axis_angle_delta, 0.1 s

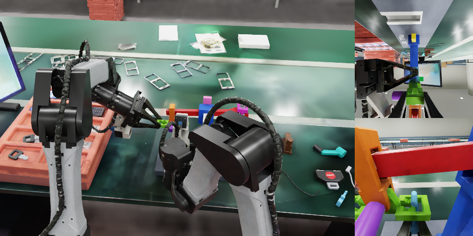R 382 5 130, 100 -2 -7, -2 -100 -1, 9. L 387 79 161, -1 -86 -51, 100 -2 0, 24. Camera -262 -45 730, 76 8 -64, 10 -99 0

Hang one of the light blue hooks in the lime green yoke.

right position: 0.0 0.6 -0.1; rotation: 0.79 -0.53 0.30 0.4; gripper: 0.0
left gripper: 0.0
